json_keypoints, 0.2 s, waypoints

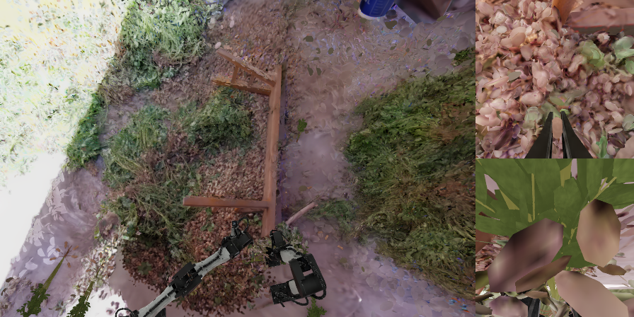R 173 -266 80, 2 42 -91, -100 3 0, 29. L 313 -136 49, 46 -12 -88, -15 -99 6, 11. Camera 70 -101 1520, 44 -8 -89, -18 -98 0
{"right": {"points": [171.5, -316.3, 188.8, 198.0, -266.7, 80.0, 148.8, -265.2, 79.8]}, "left": {"points": [258.0, -122.0, 155.1, 310.7, -152.0, 50.4, 315.5, -121.0, 48.6]}}

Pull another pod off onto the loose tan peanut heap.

{"right": {"points": [171.2, -316.3, 188.7, 182.9, -266.3, 79.7, 163.0, -265.7, 79.7]}, "left": {"points": [265.3, -124.6, 174.6, 333.6, -167.3, 84.5, 341.3, -138.8, 81.7]}}
